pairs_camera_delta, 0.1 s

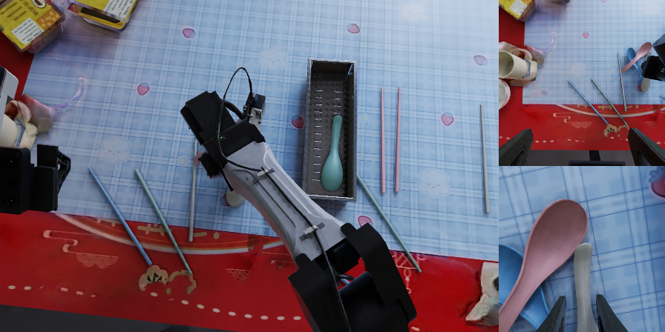R -9 -16 777, 11 -2 99, 95 28 -10, 31. L -263 -5 473, 5 -18 98, 99 11 -3, 92. Camera 754, -1 -30 -95

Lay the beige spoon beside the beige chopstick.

R: position x=+0 y=-1 z=-1 rotation rx=+0.6 ry=-0.5 rz=-0.3 grip=-31 | L: position x=+0 y=+0 z=+0
